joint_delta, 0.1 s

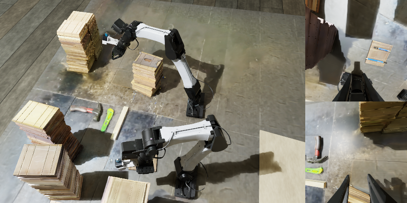R joints -19 120 115 -56 -16 -14, 504 -353 194, 54 12 -84, 2 -99 -13, 40. L joints 21 66 65 -79 1 1, 188 301 189, 16 5 -99, 34 -94 0, 23. Camera 55 705 1193, 13 -60 -79, -98 -20 0

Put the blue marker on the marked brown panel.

R382477533426396354494 L500500500500500500501
